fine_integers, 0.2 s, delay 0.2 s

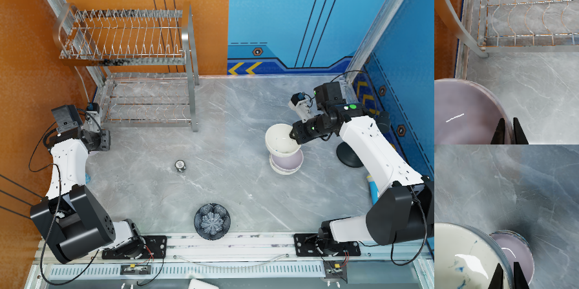R 318 -216 166, 36 29 -89, 42 -90 -13, 11. L 327 429 141, 58 9 -81, 1 -99 -10, 8. Camera -134 35 862, 51 0 -86, -1 -100 -1
31800,-21555,16598,-27936,-5752,-6238,1053,32728,42928,14123,-28971,399,-9256,840

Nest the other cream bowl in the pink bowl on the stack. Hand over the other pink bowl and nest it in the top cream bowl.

30293,-24897,16965,-27172,-6645,-6451,0,33365,42737,16371,-28386,736,-10051,0
